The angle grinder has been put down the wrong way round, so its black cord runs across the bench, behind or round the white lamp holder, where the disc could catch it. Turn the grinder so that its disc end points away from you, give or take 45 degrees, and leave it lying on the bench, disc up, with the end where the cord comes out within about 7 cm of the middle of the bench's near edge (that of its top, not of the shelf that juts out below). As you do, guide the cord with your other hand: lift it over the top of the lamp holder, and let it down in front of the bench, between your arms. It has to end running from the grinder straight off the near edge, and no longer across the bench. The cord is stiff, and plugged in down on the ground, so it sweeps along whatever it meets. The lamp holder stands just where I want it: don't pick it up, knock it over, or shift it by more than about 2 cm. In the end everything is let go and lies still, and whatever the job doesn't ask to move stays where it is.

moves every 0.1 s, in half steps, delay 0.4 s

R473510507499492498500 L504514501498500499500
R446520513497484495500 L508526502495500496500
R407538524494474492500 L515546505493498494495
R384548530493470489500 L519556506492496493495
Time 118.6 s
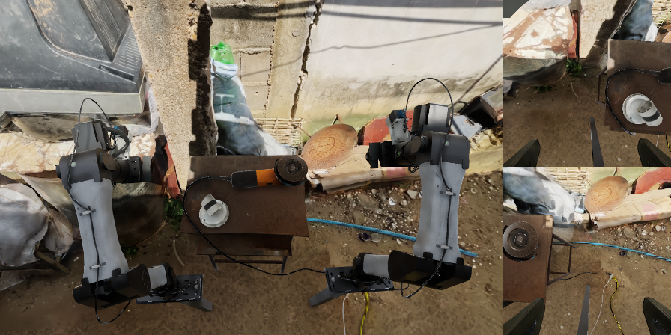C559 R591664357498587549600501503092 L413665349498588547600500505092

R375558534489466486500 L522566502490496491494
R375566535488466484500 L522566502490494491500
R378568537489464482500 L522566502491494489494
R376568536489460482500 L524566503491492489500
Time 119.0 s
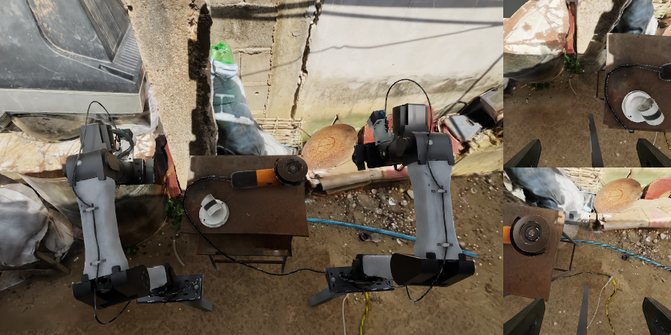C559 R576668360492588547598498522092 L415673350500591541600498504088

R378570537489456480500 L524570503489492488494
R375566540493450481500 L528574504488494486495
R379556543497444482500 L528576504484494485493
R383552542497440482500 L529580507482494482495
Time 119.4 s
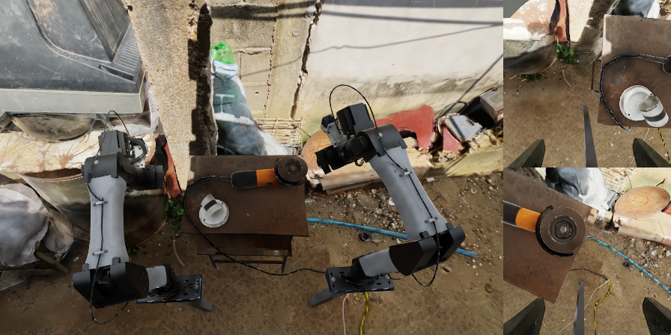C559 R553680365488592537589493546092 L418686350504594534600494506081

R392552541495436482500 L529578507482494482493
R399556539494434484500 L530576505482494482495
R414558530493432483500 L530572505483494480493
R422558525491430483500 L528570504483494480495
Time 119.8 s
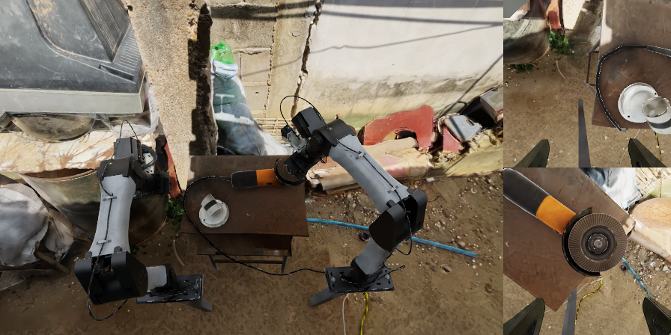C559 R532693370489596526571489570092 L421699350508596525599490509073

R434556520491428483500 L528566504483494480493
R438556519490426484500 L526562504483494480495
R454550513489432486500 L524554503484494483494
R463546512490438491500 L522546504486494483500
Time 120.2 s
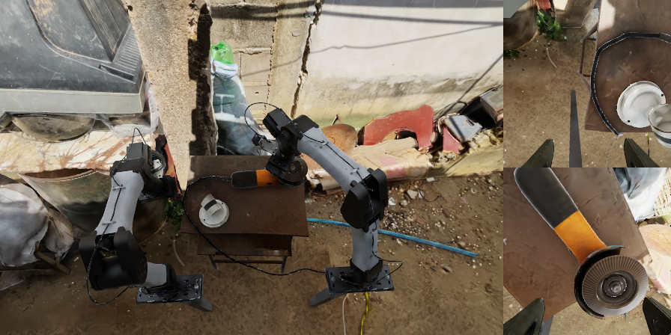C559 R518704376492598517543488590092 L424712351514598515598484512064

R475534507492450493500 L520534504489494486500
R480526504495460496500 L518524503493496488500
R483514501496474499500 L514514502497496491500
R486506498498484501500 L511506503498498493500
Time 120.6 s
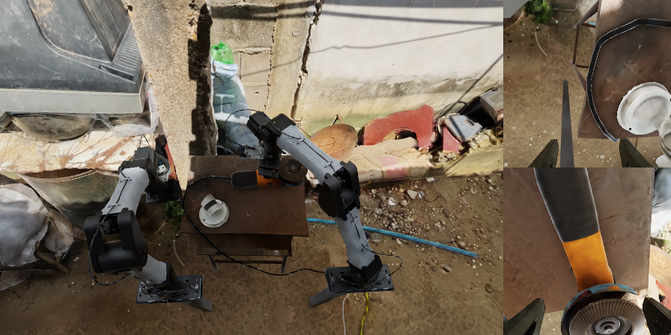C559 R512713379497600509514491599092 L426721351519598507597480515058

R486502498498490501500 L509504505500498494500
R489502497498494501500 L509502505500498494500
R488504498 L509500505500498494500
R489506497 L509500505502498494500
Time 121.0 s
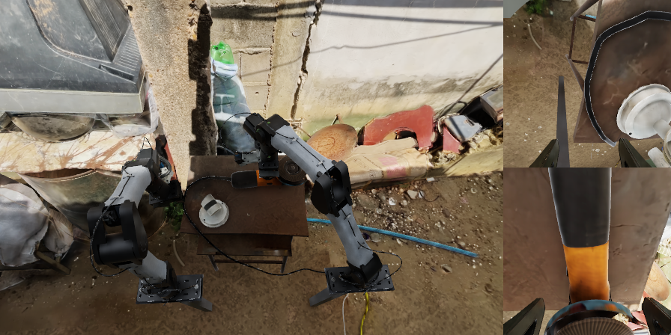C559 R510716380499600506495494600092 L427725351523597503596477517057

R491506495 L507500504
R495502496 L505500504
hold
hold
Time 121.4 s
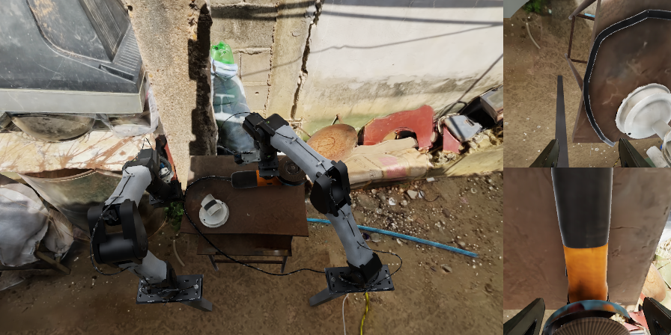C559 R509716380499600506493494600092 L428725351524597502595476518057

hold
hold
hold
hold
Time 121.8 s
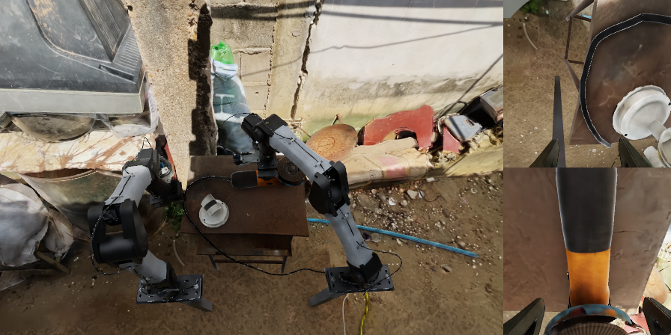C559 R509716380498600505492495600092 L429725351525597503595474518057

hold
R504522501497500497500 L504518501499500502491
R506542502492500493500 L508538502499500502491
R508570500490502493494 L511558499498500501488
R508588500490502493494 L510568495494498500492
R509582497493502494500 L509560492494498500492
R510576495495502496500 L506550493496498501495
R510560495 L503534497
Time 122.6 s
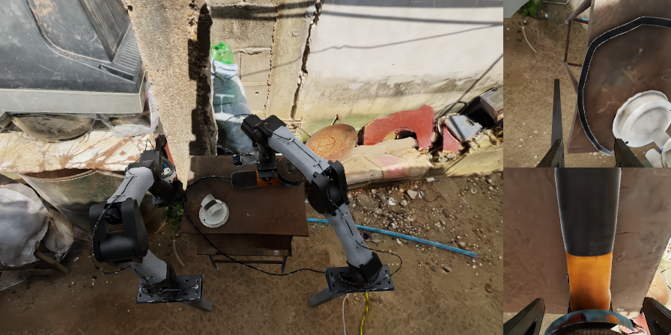C559 R509722379501600502492498600090 L430730352525597505595474517045

R511546493 L501524496
R509528497 L499514498
R509518497 L499508498
R507512498 L498504499
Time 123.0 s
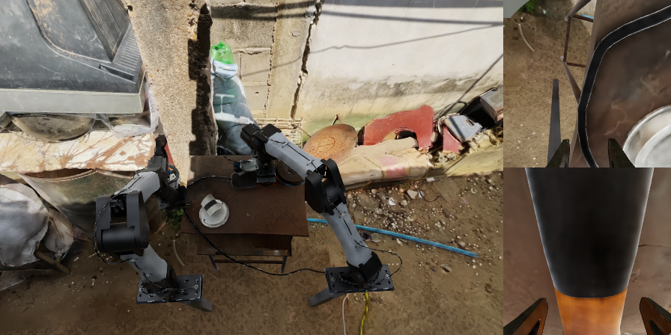C559 R509733379502600500492500600087 L432739352525597504595474518037

R509512498
R509512498
R509512498
R507508498
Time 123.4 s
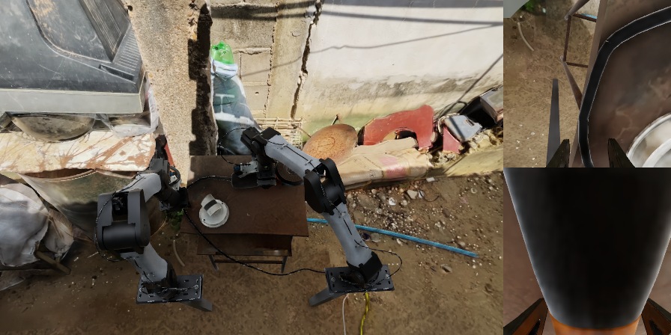C559 R509735379502600500492500600087 L432741352525597504595474518037

R506504500
R506502502
R506502500
R506500500
R506500500
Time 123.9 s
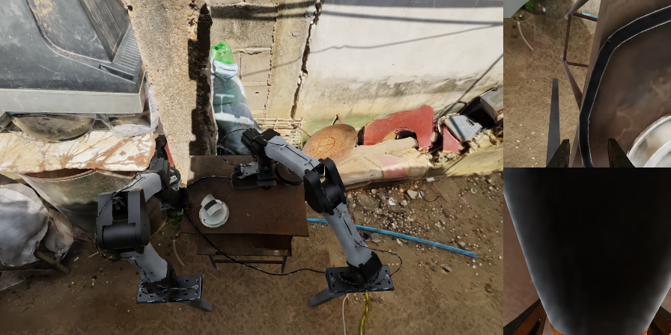C559 R509737379502600499492501600087 L432741351526597503595474519037

R506498500
R506500502
R506500502
R506498502
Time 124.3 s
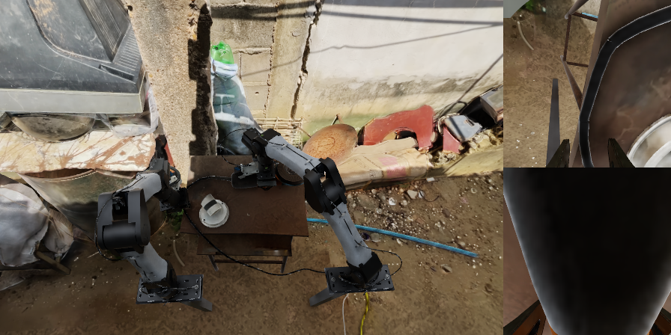C559 R509737379501600498492502600087 L432741351526597503595474519037

R506500500
R506500502501500496460 L500498500500500500463
R506500502501500496460 L500500500500500500463
R503498503501500496460 L511496503502500492487
R504500501501500496460 L520490502502500488494
R504500501501500496460 L518490501502500488494
R504500501501500496460 L518492501502500488494
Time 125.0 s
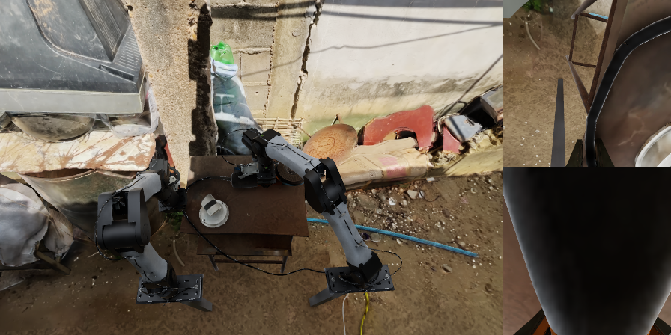C559 R509737379501600499492501600057 L429742351520598503596480519007

R504480501 L518470501502500488494
R504462501 L519450499503500489494
R503422503504500499490 L519404499507500490494
R503384505508500502490 L515364505515498492494
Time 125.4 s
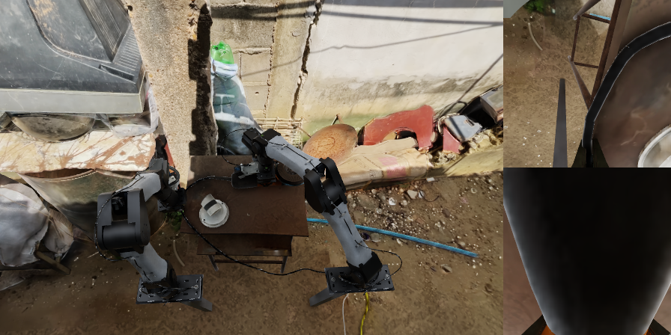C559 R509737379501600499492501600057 L429742351520598503596480519007

R499364516520500508490 L506352514522498496494
R488348534534500520490 L503360518526498497494
R477358543538502526490 L503402518521498498494
R477360543538504526490 L501438519519498499494
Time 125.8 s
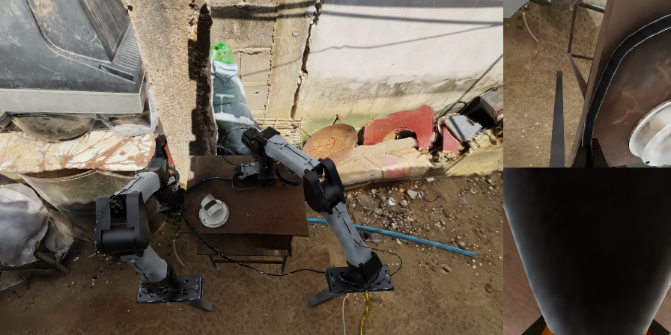C559 R511735375506599490493510599057 L431733347523597497595478520006

R479360544539506524490 L499458518515498498494
R481360542539506524490 L499460518515498498494
R481360542539506524490 L499460518515498498494
R481360542539506524490 L499462518515498498494
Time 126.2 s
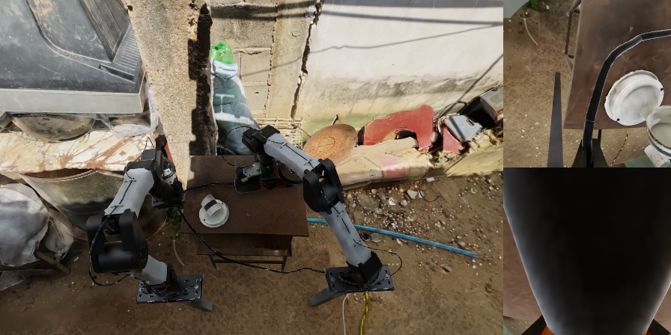C559 R512734374508599488490513599057 L432720347524597502595476518006

R484362539535506521490 L499464516513498500494
R486370533534506520490 L498474512509498498494
R491390522526504518490 L500488508
R495418509517504513490
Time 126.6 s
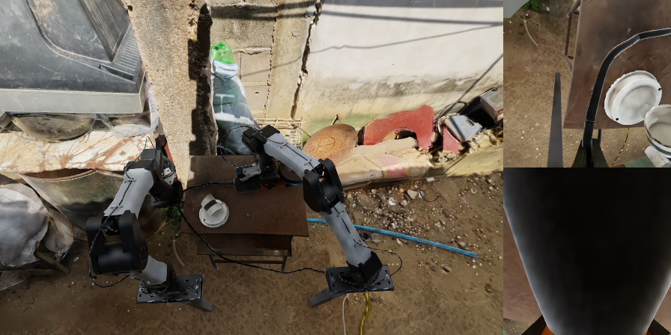C559 R512733375507599490490511599057 L432719347523597504595476518006

R494446505509502511490
R493468502505500510490
R493482502502500507490
R496488501
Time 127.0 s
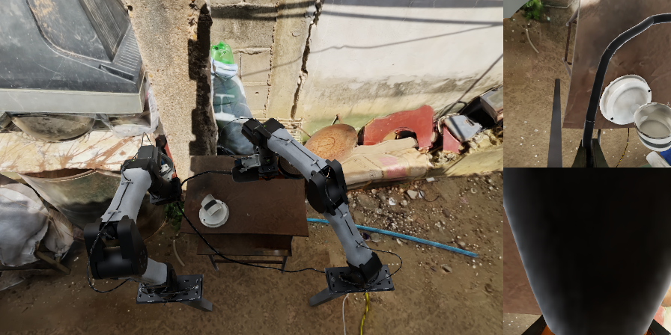C559 R510722379502600501492499600057 L432715349523597508595475517006

R494490500
R493492502
R494494500
R496494499
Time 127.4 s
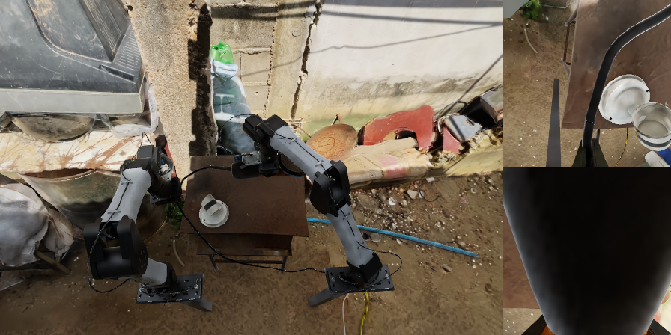C559 R510718379500600504493496600057 L432715349524597508595475518006

R498496499
R498496499
hold
hold
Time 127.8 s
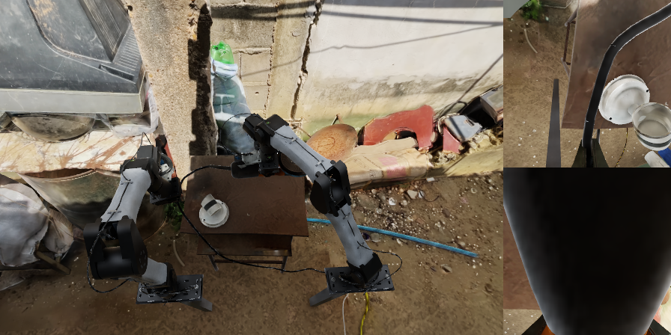C559 R510717379499600504493496600057 L432715349524597508595475518006

hold
hold
hold
hold
hold
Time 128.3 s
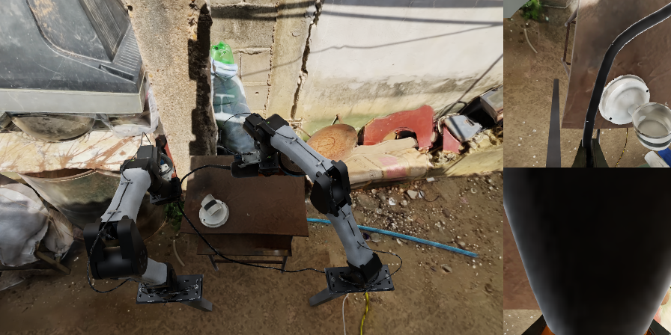C559 R510716379498600504493496600057 L432715349524597508595475518006

R502492501502496501490 L502482492
R504482501503494503490 L507464485
R511464503509488505490 L518432480501498502494
R520450508513484506490 L530408476506496502494
R536448513514474502490 L551400463511496505494
R547456518515466500490 L564406452511494505494
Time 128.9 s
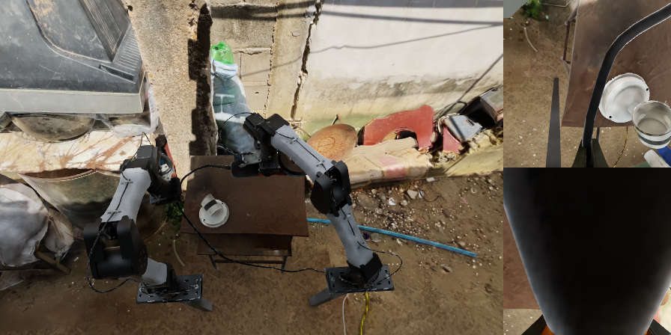C559 R510716379498600504492496600057 L432714348525597507595475518006

R545488516509456492490 L571444429510492507494
R541514510502450486490 L572476419510488507494
R525532501499444483490 L568504397506486508494
R515540492497442482490 L564528385498484508494
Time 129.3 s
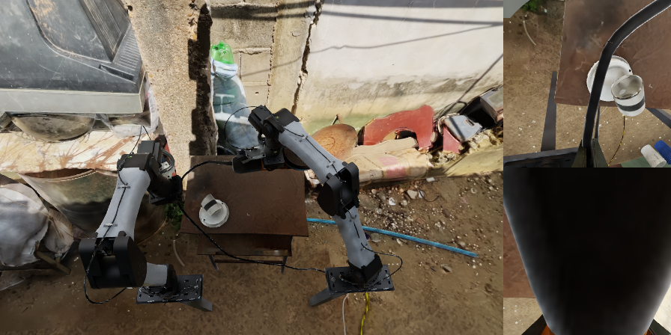C559 R514703380491599512483487598057 L440700340524597505595475517006

R505538483497442482490 L560538384496484507494
R498528480498442485490 L557538386496482507494
R488520478500440487490 L557538386498484508494
R477518472500440487490 L555538387498484508494
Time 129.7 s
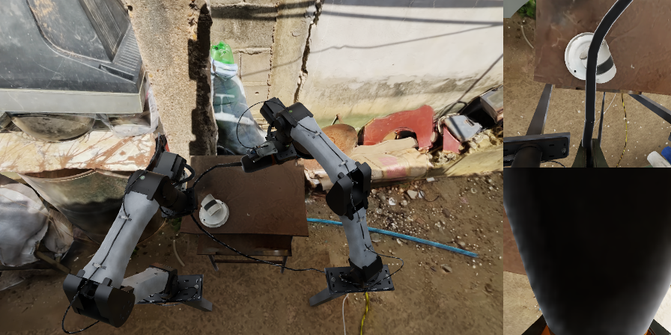C559 R519702382492599512460485591057 L453695325521597513596477514006

R469522464500442487490 L552542388500486508494
R461528461499442489490 L552544390502490507494
R456548458494444486490 L551562398506494508494
R454564459490446484490 L548580408510498509494
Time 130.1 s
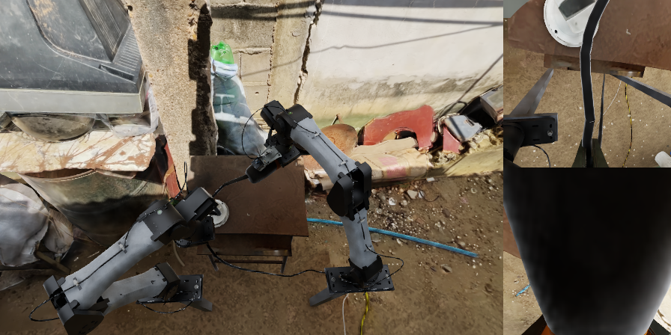C559 R520702379493599510437488576057 L465698306518597514598480510006

R455588462487450481490 L540602422514502510494
R458616460481454480490 L533614433516504509494
R462640466481462480490 L526626447520508508494
R463658470482466482490 L520632460522510509494
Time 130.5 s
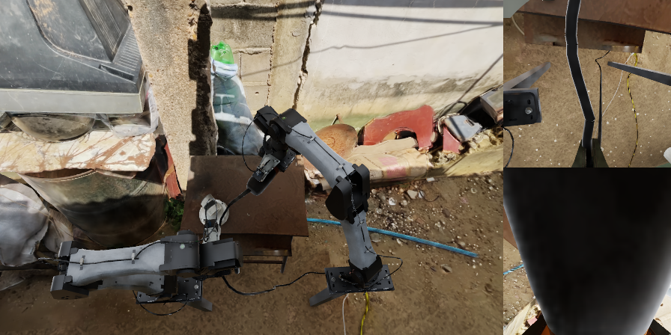C559 R514702373494599508418490556057 L476704287518597515598482504006

R470668476484474483490 L504638480524506509494
R478668475484484485490 L488644492527504508494
R491650481486492485490 L477626508527500508494
R499630483485498487490 L472608517525500507494
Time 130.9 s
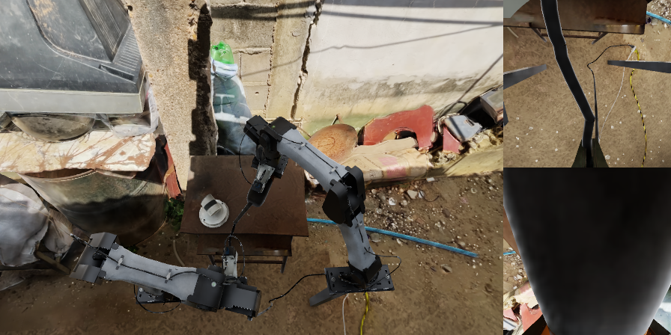C559 R508709368496600506407494537057 L485722276518596521598482497006

R500610485487500488490 L476582518522500504494
R498598487488500490490 L474568517520502504494
R496592484488500492490 L475552515517502505494
R496590484486500492490 L474542511513504506494
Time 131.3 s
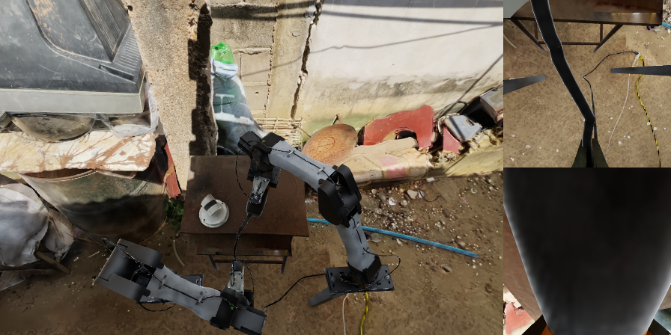C559 R506724367498600505405497531057 L487742274517594531599484496006

R497584482486500492490 L477530508509504505494
R497580482486500492490 L475522505507504504494
R497578482486500492490 L476518503507506506494
R497578482486500492490 L476518503507506506494
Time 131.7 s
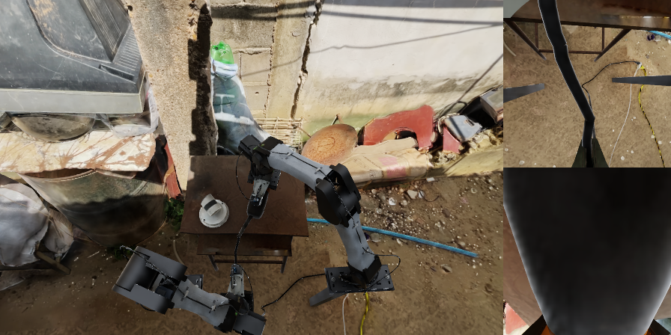C559 R507727367498600506405497531057 L486750276517591538599484496006

R497578482486500492490 L476516503507506506494
R498578480486500492490 L477516501505506506494
R498572480486500492490 L480512502503504505494
R500554479486500492490 L489508503
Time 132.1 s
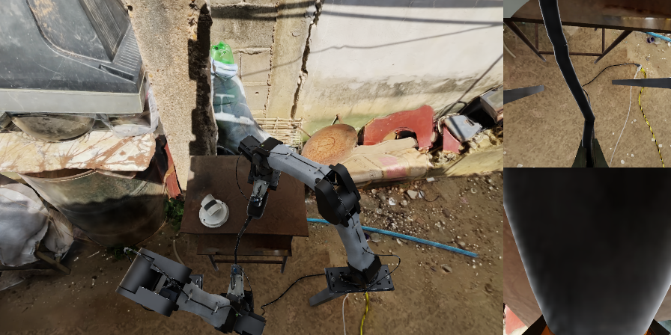C559 R507727367498600506405497531057 L486750277516591539599484497006

R501532484489500495490 L494502507
R500512487494498498490 L498500508
R497504489 L498498508
R498504491 L500498508
